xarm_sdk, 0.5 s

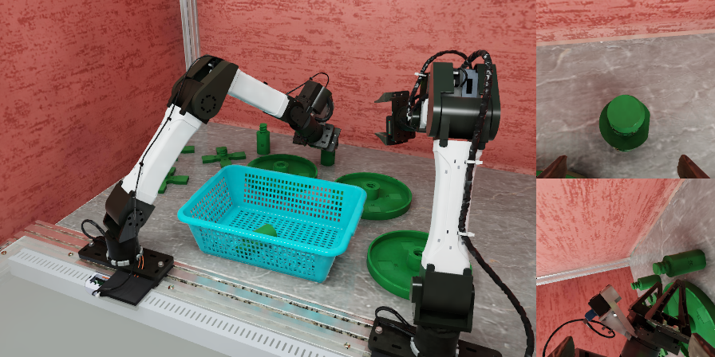R 533 -98 195, 61 73 -30, -24 -18 -95, 79. L 567 58 82, 77 -11 -63, -13 -99 1, 76. Camera -559 -265 618, 80 35 -49, 40 -92 -1
right.set_servo_cartesian([532.7, -98.3, 194.6, -107.4, 3.8, -41.2])
right.set_gripper_position(690)
left.set_servo_cartesian([567.1, 58.2, 82.2, 179.0, -50.7, -6.8])
left.set_gripper_position(669)

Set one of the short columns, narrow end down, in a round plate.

right.set_servo_cartesian([530.6, -91.7, 193.2, -108.0, 7.1, -40.0])
right.set_gripper_position(685)
left.set_servo_cartesian([567.3, 56.7, 75.2, 180.2, -49.0, -8.2])
left.set_gripper_position(657)
